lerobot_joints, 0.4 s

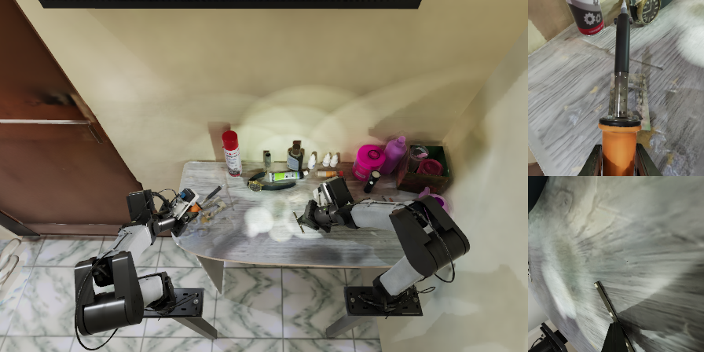R joints 28 91 33 -1 -28 53, 247 -92 14, 19 62 -76, -22 -73 -65, 0. L joints 12 68 20 -8 40 49, 263 256 53, 56 -53 -63, -74 -67 -9, 28. Camera -172 17 949, 53 1 -84, -1 -100 -1
{"right_j1.pos": 27.9, "right_j2.pos": 91.0, "right_j3.pos": 33.1, "right_j4.pos": -1.4, "right_j5.pos": -27.8, "right_j6.pos": 52.5, "right_grip.pos": 0, "left_j1.pos": 11.9, "left_j2.pos": 67.9, "left_j3.pos": 20.4, "left_j4.pos": -7.7, "left_j5.pos": 39.7, "left_j6.pos": 49.0, "left_grip.pos": 30}

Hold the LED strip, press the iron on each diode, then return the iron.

{"right_j1.pos": 28.2, "right_j2.pos": 91.3, "right_j3.pos": 33.6, "right_j4.pos": -2.7, "right_j5.pos": -26.6, "right_j6.pos": 52.9, "right_grip.pos": 0, "left_j1.pos": 11.9, "left_j2.pos": 69.0, "left_j3.pos": 20.2, "left_j4.pos": -7.5, "left_j5.pos": 40.1, "left_j6.pos": 49.2, "left_grip.pos": 0}
